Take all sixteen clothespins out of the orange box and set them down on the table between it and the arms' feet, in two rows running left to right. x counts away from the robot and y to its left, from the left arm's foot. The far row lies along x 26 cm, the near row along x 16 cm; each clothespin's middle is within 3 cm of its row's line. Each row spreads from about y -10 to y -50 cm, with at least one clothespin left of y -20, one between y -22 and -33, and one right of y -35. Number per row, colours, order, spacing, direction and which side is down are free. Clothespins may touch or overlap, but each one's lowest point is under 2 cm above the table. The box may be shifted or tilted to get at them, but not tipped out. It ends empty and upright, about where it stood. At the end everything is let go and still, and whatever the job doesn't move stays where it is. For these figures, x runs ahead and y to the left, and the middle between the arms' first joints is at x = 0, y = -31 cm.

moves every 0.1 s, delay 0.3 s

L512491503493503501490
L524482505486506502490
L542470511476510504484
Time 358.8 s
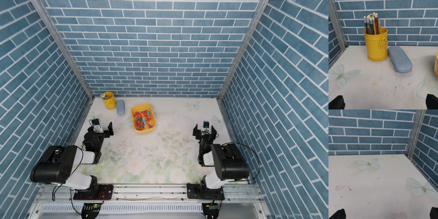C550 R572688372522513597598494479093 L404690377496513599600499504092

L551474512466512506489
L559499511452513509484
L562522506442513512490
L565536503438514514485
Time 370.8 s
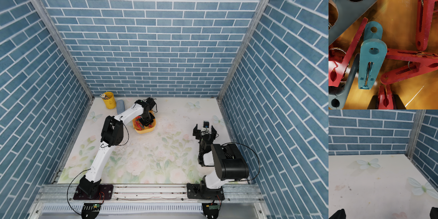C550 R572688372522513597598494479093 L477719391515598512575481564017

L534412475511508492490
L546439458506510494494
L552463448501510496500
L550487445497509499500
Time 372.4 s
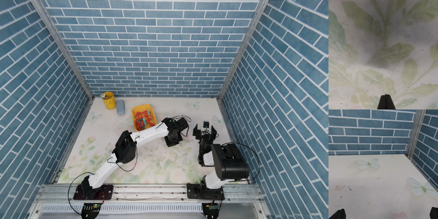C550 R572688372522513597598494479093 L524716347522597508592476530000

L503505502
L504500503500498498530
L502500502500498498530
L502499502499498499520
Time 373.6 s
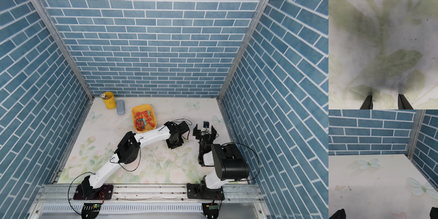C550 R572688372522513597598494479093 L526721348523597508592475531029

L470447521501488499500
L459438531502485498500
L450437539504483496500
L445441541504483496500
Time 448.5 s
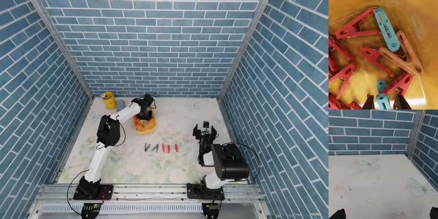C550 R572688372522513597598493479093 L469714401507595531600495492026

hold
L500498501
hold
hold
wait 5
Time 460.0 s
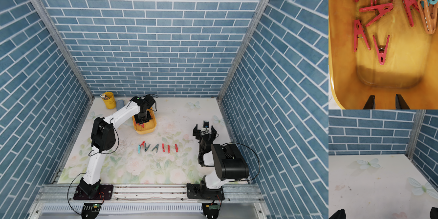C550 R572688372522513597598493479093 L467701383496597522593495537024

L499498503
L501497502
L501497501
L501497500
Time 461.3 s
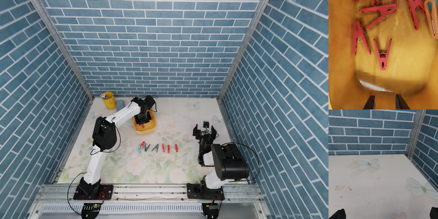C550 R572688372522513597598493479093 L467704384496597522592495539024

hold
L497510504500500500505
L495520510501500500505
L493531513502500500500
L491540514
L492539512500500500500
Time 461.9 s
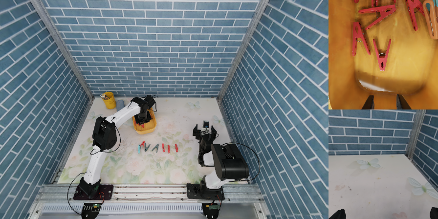C550 R572688372522513597598493479093 L467704385496597523592494539028

L496535511
L498527506
L498522503
L498518500
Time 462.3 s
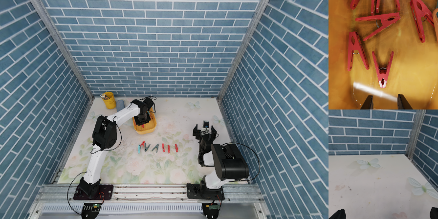C550 R572688372522513597598493479093 L465711388496597524591493540028

L497516499
L497516498
L496516497498501501500
L496516497497501502500
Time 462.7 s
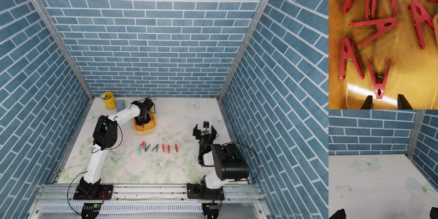C550 R572688372522513597598493479093 L466714390498596526591491540028

L495516496497501502500
L497511498
L497507499
L498504500
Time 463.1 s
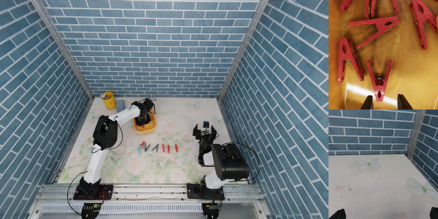C550 R572688372522513597598493479093 L465716390497597525591492540028

L499502499
hold
hold
hold
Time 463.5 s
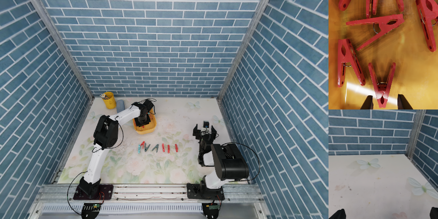C550 R572688372522513597598493479093 L464718390496597525592493539028

hold
L502502499
L503505499499501500500
L504507498
L503509497498501501500
L503509497
L502508498498500501500
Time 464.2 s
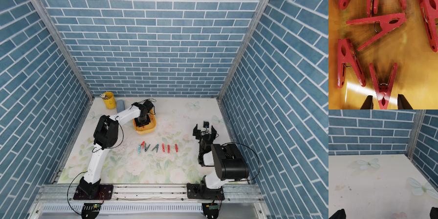C550 R572688372522513597598493479093 L464719389496597524592494539028

L502508498
L501508498498500501500
L501509498
L501512497497500501500
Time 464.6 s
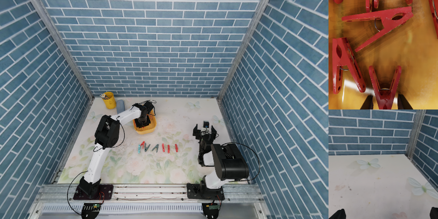C550 R572688372522513597598493479093 L464721389495597522592496539028

L500500500500500500500
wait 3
L501501499500500500471
L501501499500500500471
L501500499500500500485
L500500499500500500485
L500500499499500500485
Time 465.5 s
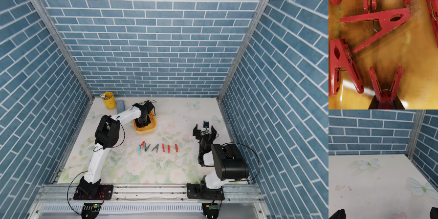C550 R572688372522513597598493479093 L464721389495597523592495539015

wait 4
L501490501502500499490
L503480503504500498490
L504463505508500496490
L504446508511500494490
L501429495510502495490
L498418482508503496490
L491430455505505497490
L487449433502507499490
L483475419499509500490
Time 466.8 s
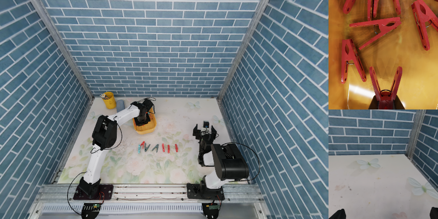C550 R572688372522513597598493479093 L464709389499596528592490539015

L486488423500509499490
L488504430501509498490
L491513437502509496490
L497524454503508495490
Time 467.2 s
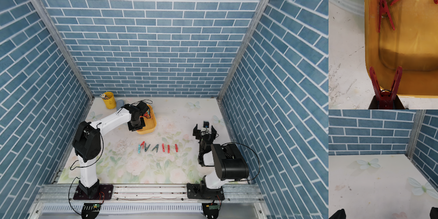C550 R572688372522513597598493479093 L457700363497597524595495531015

L502529470504508494490
L508528492505506493490
L510525505505506492490
L514516514505504492490
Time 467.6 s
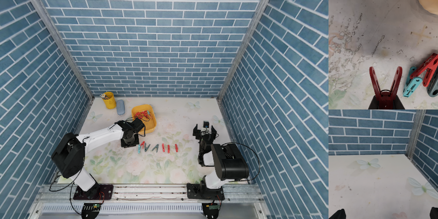C550 R572688372522513597598493479093 L451710341496598519597500523015

L513514513504504493490
L510510510503502494490
L507505507503501495490
L506501506503501495514
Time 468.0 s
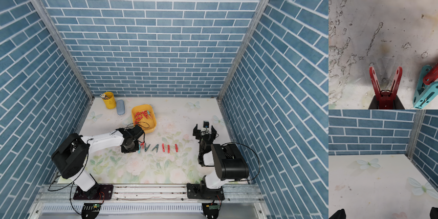C550 R572688372522513597598493479093 L452719341500598520598497518015

L506499505503501496513
L504499504502500497511
L504498503502500497500
L504498503501500497500
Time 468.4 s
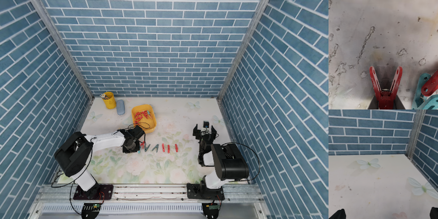C550 R572688372522513597598493479093 L453721341501598521598495517026

L503498503501500497500
L503498502
L502498502
L501498501
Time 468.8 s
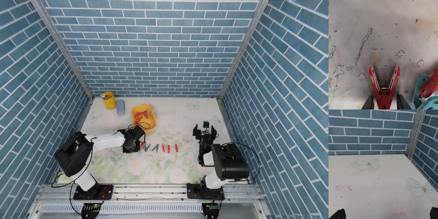C550 R572688372522513597598493479093 L453721342502598522598494517027

L500498501
L500498500
L500498500
L501497500
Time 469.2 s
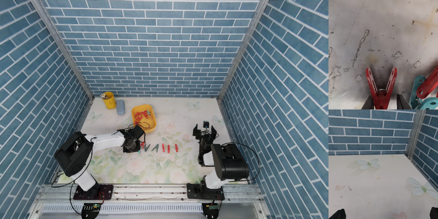C550 R572688372522513597598493479093 L454721342504598522598493517027

L501497500
L501497501
L501498501
L500499500
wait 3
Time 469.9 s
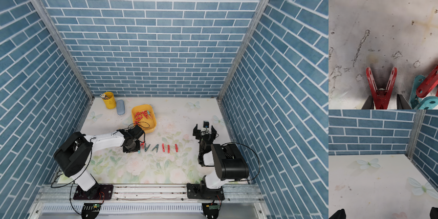C550 R572688372522513597598493479093 L454720342504597522598492516027

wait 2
L500493500500502500500
L500486499500504501500
L502472500498510501500
L505461501497515501500
L511455504496521501505
L512455502494525502505
L517463502492528503500
L521470503491530504500
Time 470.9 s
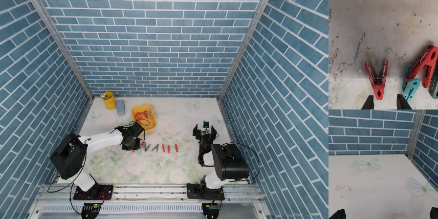C550 R572688372522513597598493479093 L456710344508597522599491505029

L522493503490529505500
L521512501490528505500
L512522498491522504500
L507521498493517503500
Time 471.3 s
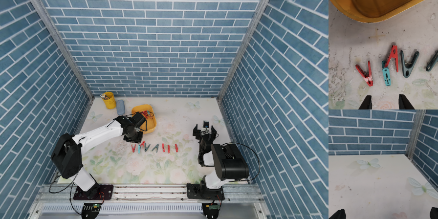C550 R572688372522513597598493479093 L463697349513598518597491479031

L505512500496511501500
L505508501497507500500
L505506501498504500500
L505506502
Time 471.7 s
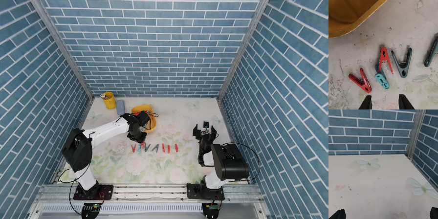C550 R572688372522513597598493479093 L465701348511599509593493463031

L504506502
L504506502
L504504502
L503501502
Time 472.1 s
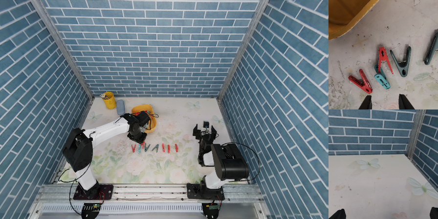C550 R572688372522513597598493479093 L465702348511599508591493459031

L502499501
hold
hold
hold
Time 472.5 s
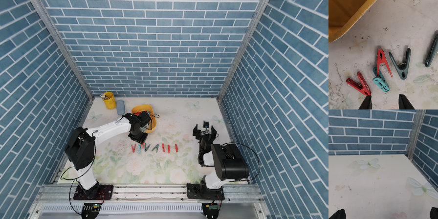C550 R572688372522513597598493479093 L466703348511599507591492459031

L502503504505494498495
L505507509509488495495
L507513515515481492500
L508514521520476489500
L510514526523474488500
L511514530524474487500
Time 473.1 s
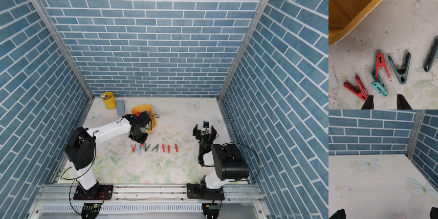C550 R572688372522513597598493479093 L466707349513599510593491465027

L510512527520481490500
L507509522515487492500
L506504517511492495500
L502505512507494497500
